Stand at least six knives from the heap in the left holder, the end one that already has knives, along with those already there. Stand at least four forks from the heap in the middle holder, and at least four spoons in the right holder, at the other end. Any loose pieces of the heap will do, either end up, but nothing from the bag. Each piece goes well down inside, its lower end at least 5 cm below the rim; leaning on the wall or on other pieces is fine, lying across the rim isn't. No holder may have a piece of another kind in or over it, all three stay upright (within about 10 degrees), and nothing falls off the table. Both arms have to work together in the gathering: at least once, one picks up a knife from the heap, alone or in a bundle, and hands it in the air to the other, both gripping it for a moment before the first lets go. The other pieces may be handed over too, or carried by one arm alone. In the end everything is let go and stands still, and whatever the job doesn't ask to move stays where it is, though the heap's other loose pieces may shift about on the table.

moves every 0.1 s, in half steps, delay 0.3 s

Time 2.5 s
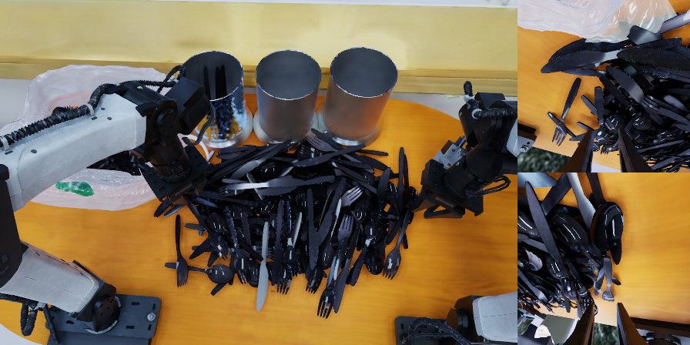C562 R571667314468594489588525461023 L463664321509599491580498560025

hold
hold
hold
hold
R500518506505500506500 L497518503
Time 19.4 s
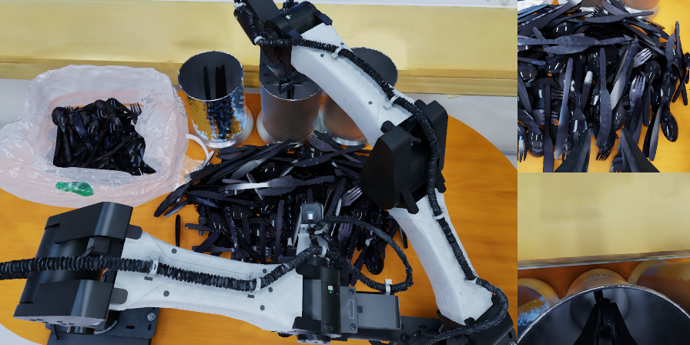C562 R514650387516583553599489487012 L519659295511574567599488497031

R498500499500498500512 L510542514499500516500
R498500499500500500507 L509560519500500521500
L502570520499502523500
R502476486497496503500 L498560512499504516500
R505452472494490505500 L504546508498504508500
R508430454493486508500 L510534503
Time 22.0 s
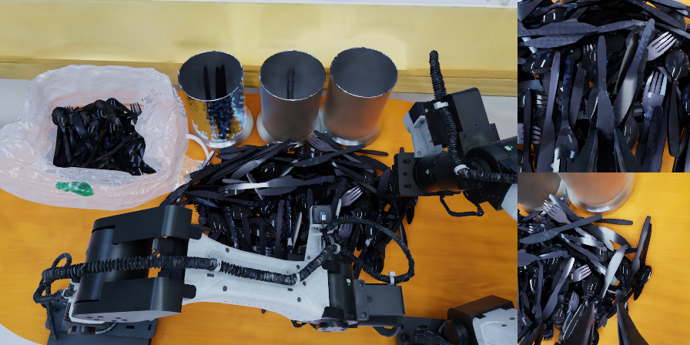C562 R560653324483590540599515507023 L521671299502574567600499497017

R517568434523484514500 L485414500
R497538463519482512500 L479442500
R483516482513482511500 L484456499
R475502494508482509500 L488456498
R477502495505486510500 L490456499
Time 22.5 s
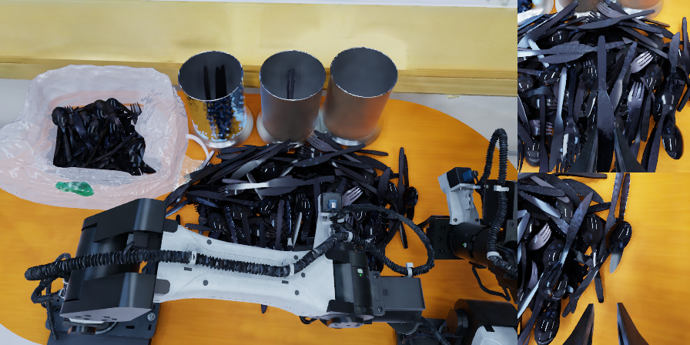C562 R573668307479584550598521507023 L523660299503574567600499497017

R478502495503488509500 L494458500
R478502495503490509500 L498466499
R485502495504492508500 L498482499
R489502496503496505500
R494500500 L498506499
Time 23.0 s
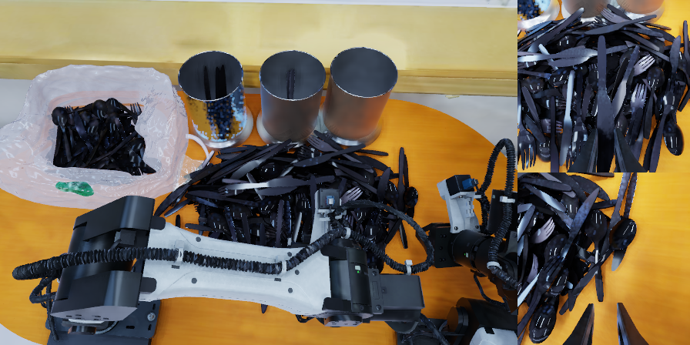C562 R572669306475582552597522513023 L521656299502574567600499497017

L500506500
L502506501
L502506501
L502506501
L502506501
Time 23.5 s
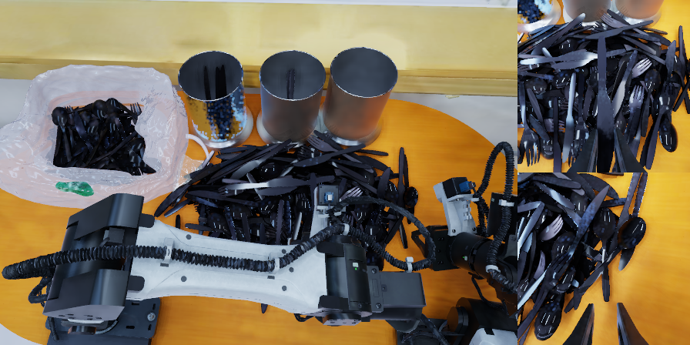C562 R570669305471580552596524516023 L521654299503574567600499497017

L502504501
L500504500
L500506500
L500504500
L500504500
L502504501
L502504501
L500504500
L501504498
L500504500
L500504500
R495522503500500492500 L491478522492488493500
R487542508503500484500 L480452542485474487500
R486554512502500482500 L468418570476460476500
R497548522506508481500 L455386584471452466500
R507532532511514487500 L442370585467452458500
R510522535514514490500 L436364578468454456500
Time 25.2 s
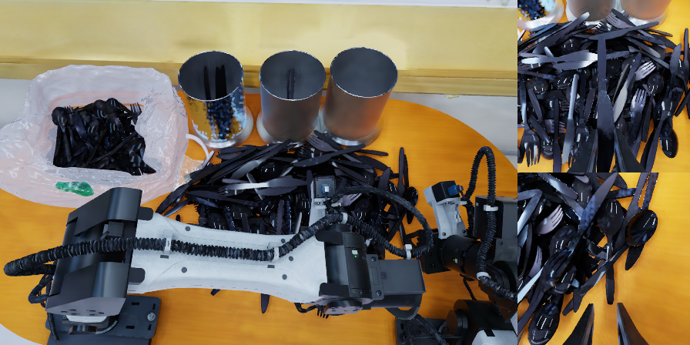C562 R566674305471582549595522520023 L520653303500577564600497504017

R509510532513510493500 L434372569468456454500
R509514518506508494500 L435384566468460454500
R511512506502506494500 L438398558470464457500
R508506502501504496500 L443404553473466458500
R509506499 L448410545478470457500
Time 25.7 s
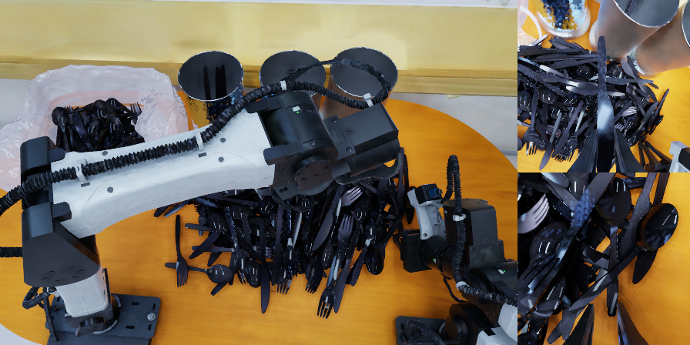C562 R565681308476582552597517518023 L511631324503586550589474539017

R509506497 L452416539480472458500
R508506496497502495495 L451424541482472459500
R506504495497502495495 L451422543484472457500
R506504495497502495491 L449434549485468455500
R506504495499502497491 L450446553483466455500
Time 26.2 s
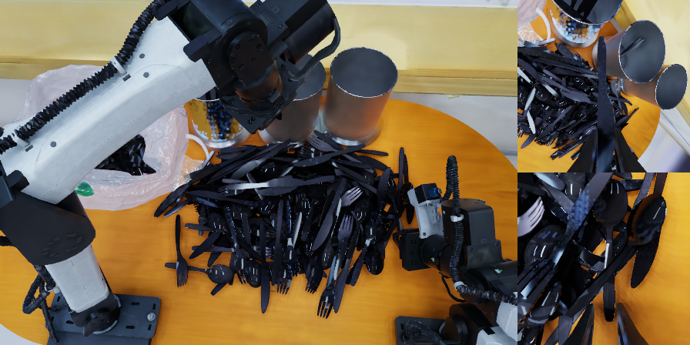C562 R565681309477581554597516517022 L500615340514590541568461563017

R504504495498500499492 L453466556480466456500
R499502496497498501494 L459478558480464456500
R497502495497498501495 L471506558475468461500
R497502495497498501495 L482526557472470464500
R497498489497498501495 L491542554468474467500
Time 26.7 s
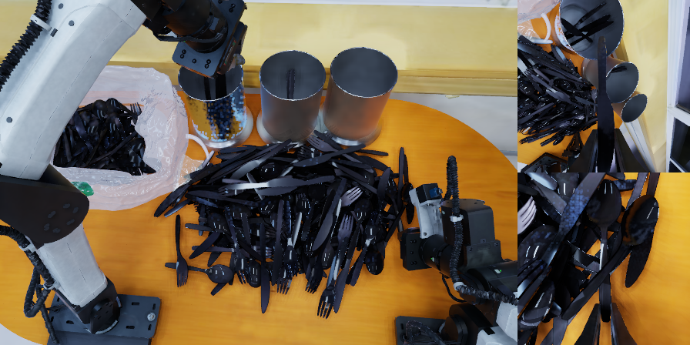C562 R566682309480582554598514516011 L486605354525588540538453580017

R499494483497498501506 L496550551468476467500
R503488471 L503558545467480471500
R506484462 L508566540465484472500
R503462463 L513578533464486474500
R502444467 L514582529464488476500
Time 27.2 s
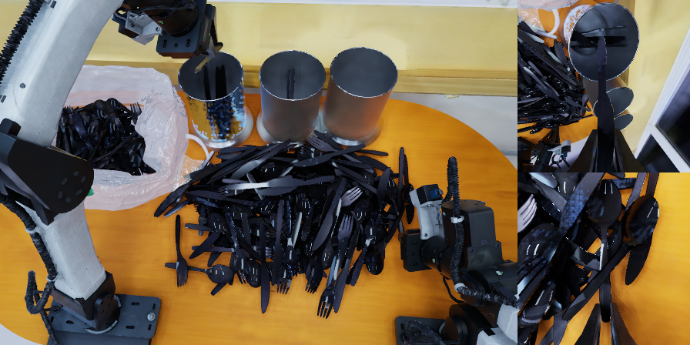C562 R567681308480582554598514516011 L477612365531591529513466593017

R500410479 L512582523464488476500
R499384491 L514584521463490478500
R499408497 L513590519463490478500
R499448496 L512592514464492480500
R500484492 L512586508466492481500
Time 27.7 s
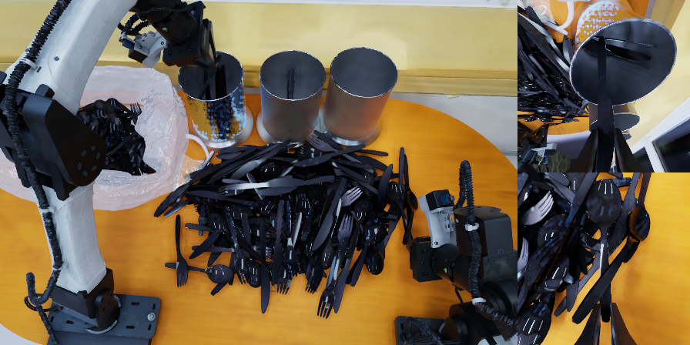C562 R568673303480582553598514516011 L475628371537592511501488599017

R499486496 L510578507470492482500
R497482501 L513550504478494485500
R496478505 L514528502487496488500
R496478507 L516510503493498487500
R495480509 L514504502495498488500
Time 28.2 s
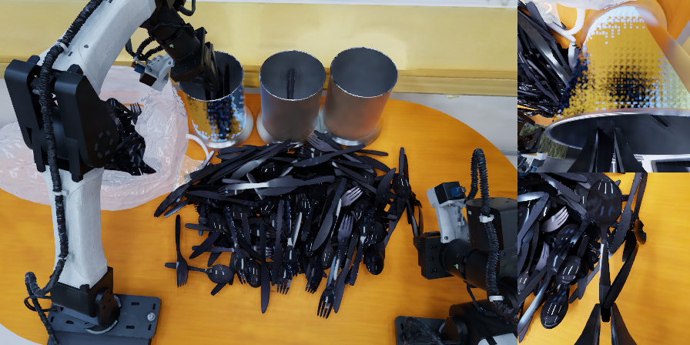C562 R568667302480583552598514515011 L474645373541591495495508600017

R496488505 L514504502495498490500
R497496503 L512504502495498490500
L510504503496498492500
L510504501496498492500
L508504500
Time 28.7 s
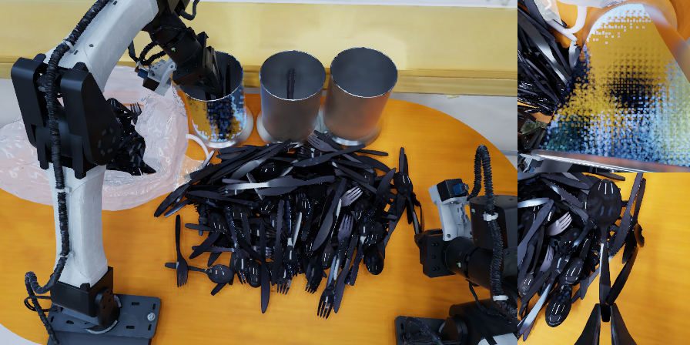C562 R568664302480582553598514516011 L475646373543590492495511599017

L507502498
L503502499
hold
hold
hold
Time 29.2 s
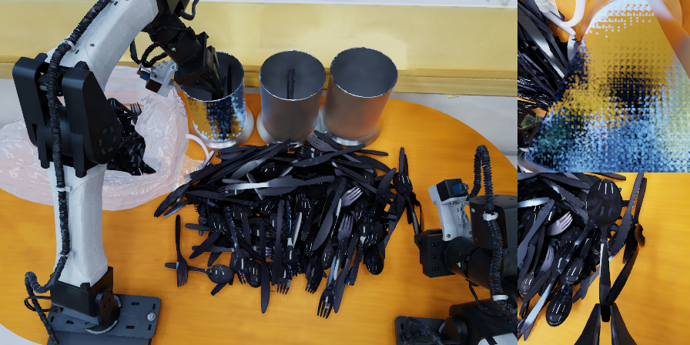C562 R567664302479582553598514516011 L476647374547588492494512599017

R494464513494508511500 L501502498499500502514
R488430524487516521500 L499502497499500502512
R479394541479526533500 L498502499499500502507
R472386550472532542500
R462394553467536544500 L496486501512510502500
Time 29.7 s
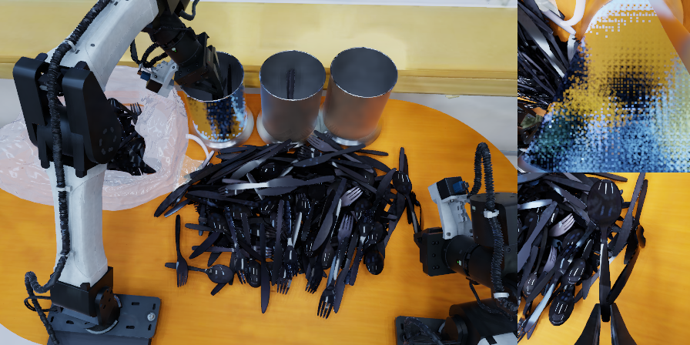C562 R567661303478583552597516515011 L476647374547588491494513599025

R458404554461538544500 L493470502525522501500
R457418549462538542500 L491456503535532501500
R458428546463536539500 L488438505546540500500
R459442537464532535500 L487422502554544500500
R458444533465530531500 L488408498559548500500
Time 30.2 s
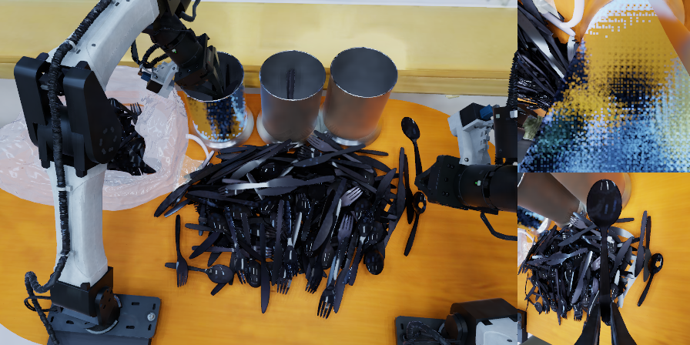C562 R561636319468582547592539494011 L476648373547588491498512599029

R460450534466528529500 L489404494565552501500
R463454532466528527500 L489408494566554502500
R464456535466528527500 L493416487568560505500
R463456537466528527500 L498420487570564505500
R462456542463528530500 L502424482573570506500
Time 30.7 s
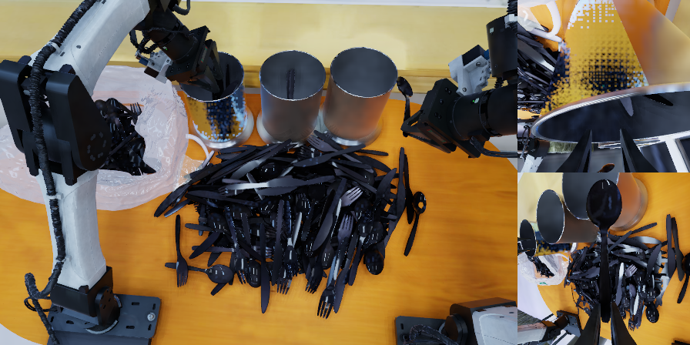C562 R554621333459581541579554471011 L475641372548588498522491597029

R461458544461530532500 L505428477575572507500
R459466552456534534500 L506436475577574508500
R460474554453536536500 L508440475577576508500
R466504554449538534500 L508450475577576508500
R474528549446538533500 L507458477577578508500
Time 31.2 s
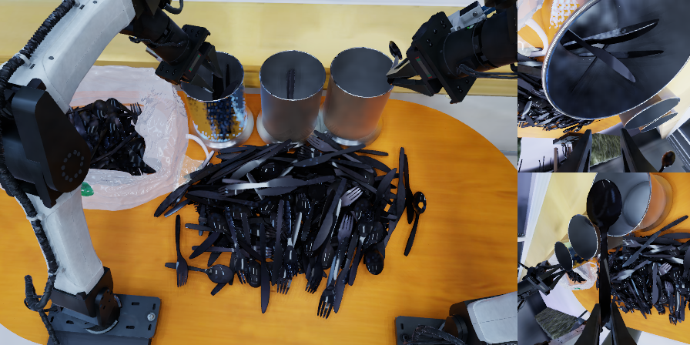C562 R547609348451578539562562452011 L476634366549587505554465577029

R486556539441536528500 L508468475579578510500
R493568536443532522500 L510472476579578508500
R502578528442530517500 L510480476581578509500
R509584524443530514500 L509482478582578507500
R511588518444528512500 L508488480582578507500
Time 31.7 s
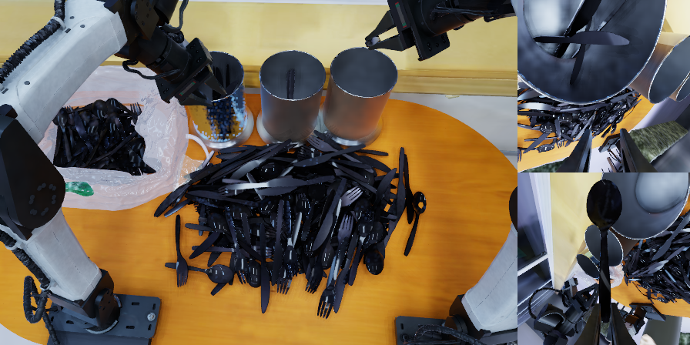C562 R540609363443576532537558428011 L477634357551586508579450534029

R512592516443528509500 L510490482582576507500
R512594514443526509500 L512494483582576505500
R513596511443526507500 L513496485582576505500
R515598505443526507500 L512498487585576504500
R516598501443526507500 L514498490585576504500
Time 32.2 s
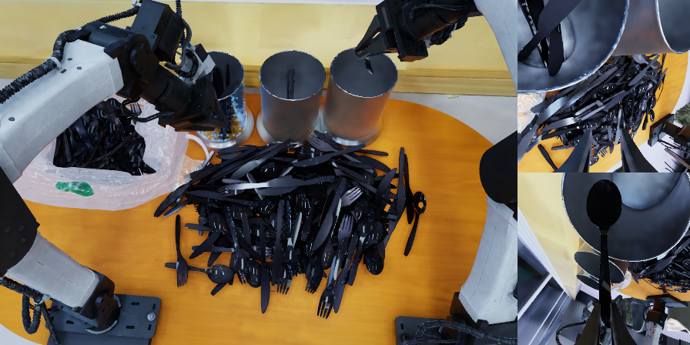C562 R541624372442579521521539410011 L478642346553584509584449482029

R515590498446524506500 L516500490585576502500
R516586497450522505500 L517500493586576500500
R511560487459516504500 L517500493586576500500
R507536477468510502500 L519500493587576498500
R505516472476506503500 L523498493587576496500
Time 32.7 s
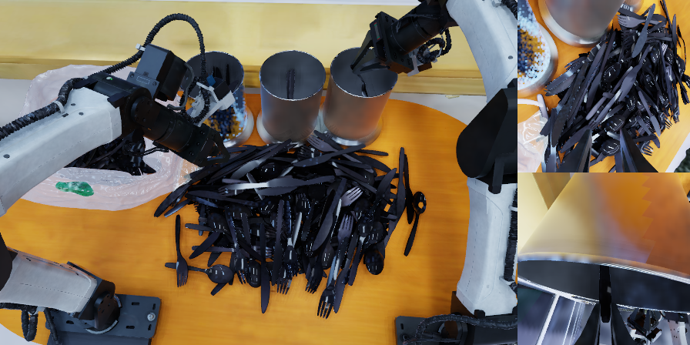C562 R543641378441580509507517402011 L478652336555583511567464434029

R505512472479506502500 L524500491585576495500
R505514470479504502500 L525494493581572494500
R505516470479504502500 L526488498578568493500
R505514472480504502500 L527472508562548490500
R505514478483504501500 L526460519548532488500
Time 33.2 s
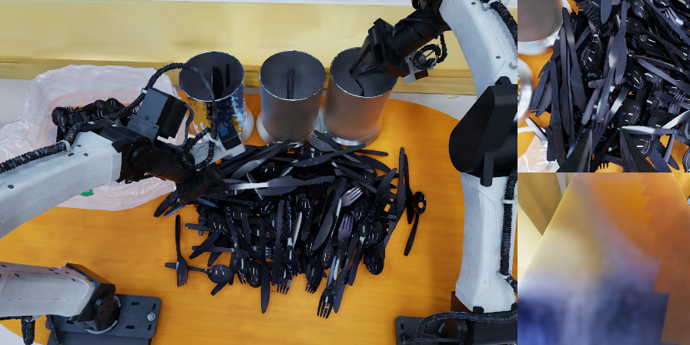C562 R543645379440580506503510401011 L478663328558581513532492406029

R503514484487502500500 L524452522538520487500
R501510490492500500500 L523452522531514487500
R499508496 L520456517526510489500
R501508498 L518456516524510489500
R499506502 L515464513519508491500
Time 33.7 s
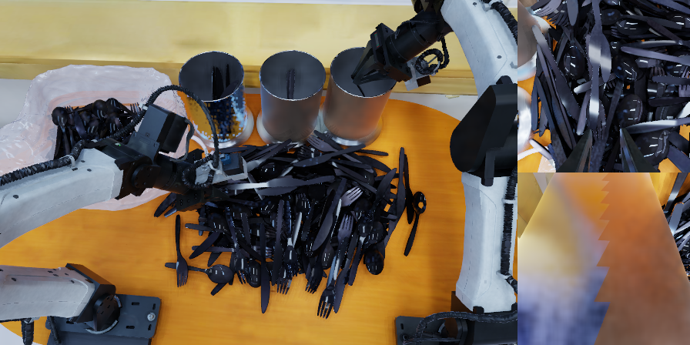C562 R544646376440580502501503400011 L479666326560578515511510401029

L510478509513504493500
R499496504 L505490506505502497500
R499496504 L501496503
R501496504
R501496504
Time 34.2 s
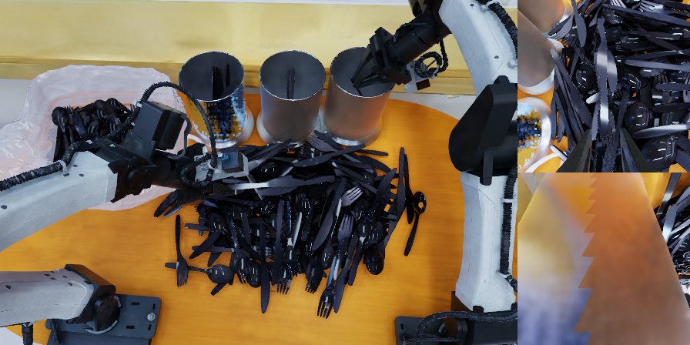C562 R544647375440580499501500400011 L481661328565574520507520402029

R499496502
hold
hold
hold
R500496500502500501514 L508506502500500500495
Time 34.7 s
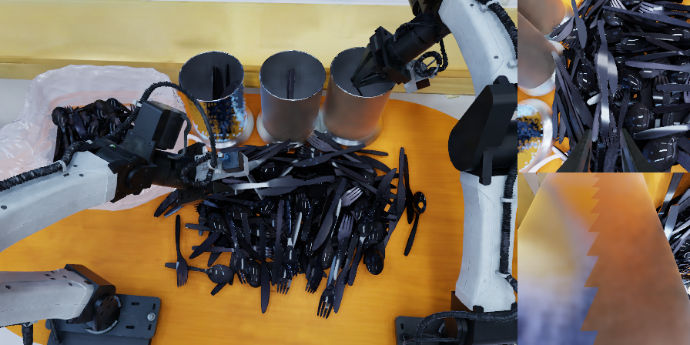C562 R544647376440580500501500400011 L481661328565573520507521402029

R500498500502500501512 L518514503500500500495
R500498500502500501508 L527526506500500500494
L532542512
R504468495514496494500 L526560517495494503500
R505438491529490488500 L521566519495492503500
R511406478546484479500 L515564519497490503500
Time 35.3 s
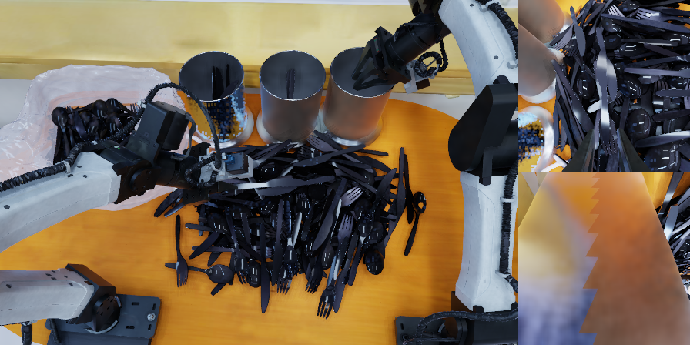C562 R544648375440580499501500400022 L484661328567572520504523403022

R517382472563478472500 L510558520499490504500
R524394451568470463500 L505548518501490504500
R525418439570464457500 L500542515499492504500
R533466429561460452500 L494534511498492506500
R537498430555460450500 L492530506498492508500
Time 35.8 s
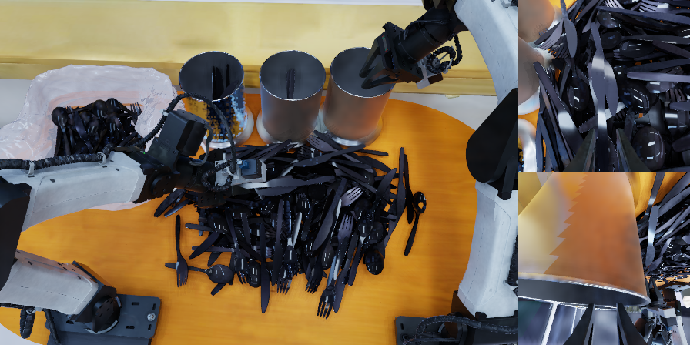C562 R546638369445583506507512401022 L489669330568571518503522402022

R542524432552460449500 L491528503496492507500
R545538430550458449500 L489528503496492507500
R546548426548458448500 L489528501495492509495
R547550429548458448500 L489528501495492509495
R549554430547458450500 L489526501496492507491
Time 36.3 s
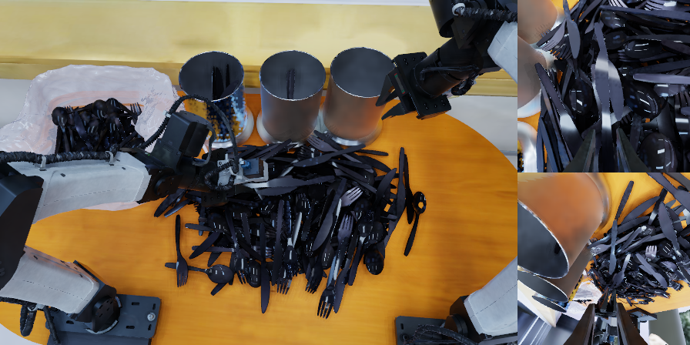C562 R551636346462591515535529411022 L490670331569570519504523403022

R551556432547458450500 L492518500496494505492
R552558435549458452500 L496508501497496501494
R553560439549458452500 L499502502499498502495
R554562441548460454500 L500502500499500502495
R553564445548460454500 L500502500499500502495
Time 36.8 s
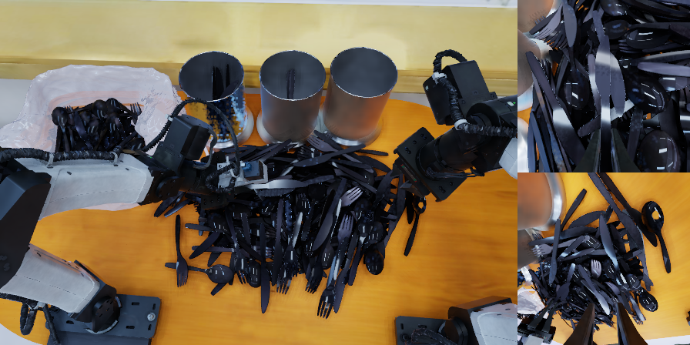C562 R559651320481596521565528429022 L489673331566572520506522403011

R551558457544462459500 L500492500500500500506
R548552467541466463500 L500480500
R534524498534480471500 L500452500
R521502519526490479500 L500422500
R516486530519498485500 L500392500
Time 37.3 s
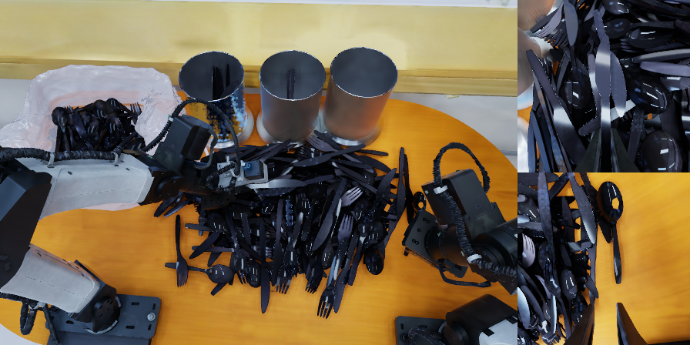C562 R567668299493594534587522456022 L489674332566573521507522403011

R514486529518500489500 L500374500
R510486528518500491500 L498410493
R507486530517502493500 L492452485493502502500
R507488525514502494500 L489484482490502505500
R504490520512502495500 L492486485493502502500
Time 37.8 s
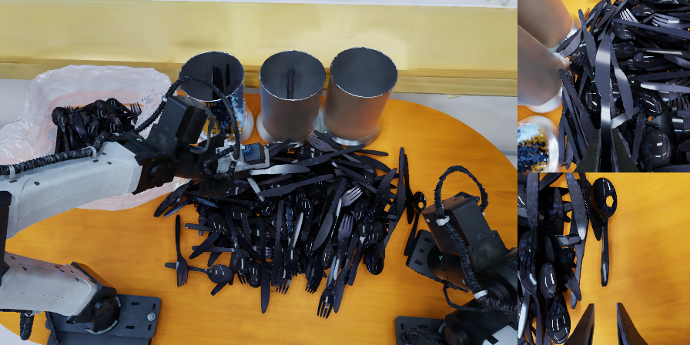C562 R569671297497591540591519464022 L490660334567571523507524403011

R503494511507500498500 L496480492
R500498506 L499476496
L501474498
L502476501
L502482501
